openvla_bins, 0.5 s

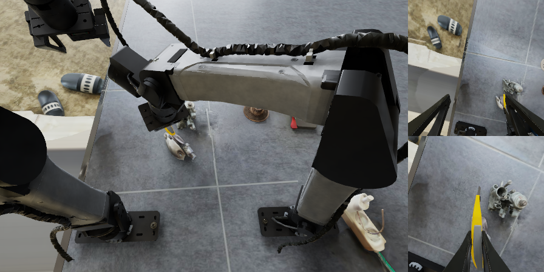R -108 -44 514, -19 16 97, 89 -39 24, 18. L -267 -205 421, -13 12 98, 96 -22 15, 93. Camera 547, 2 -49 -87

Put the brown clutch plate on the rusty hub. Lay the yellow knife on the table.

83 134 141 127 119 113 0 94 139 112 128 117 111 255
